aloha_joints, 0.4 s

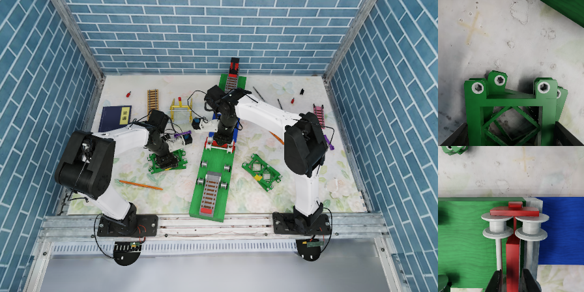R joints 41 114 95 -64 -6 -37, 295 -18 107, 1 17 -99, 98 -19 -3, 21. L joints -18 93 47 -32 14 51, 266 173 29, 11 -29 -95, -94 -33 -1, 78. Camera -171 13 890, 49 -3 -87, -1 -100 2
[-0.323, 1.626, 0.820, -0.561, 0.244, 0.882, 0.85, 0.722, 1.995, 1.666, -1.114, -0.108, -0.652, 0.22]

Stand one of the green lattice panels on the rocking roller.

[-0.323, 1.626, 0.820, -0.561, 0.244, 0.882, 0.39, 0.707, 1.952, 1.744, -1.202, -0.113, -0.663, 0.22]
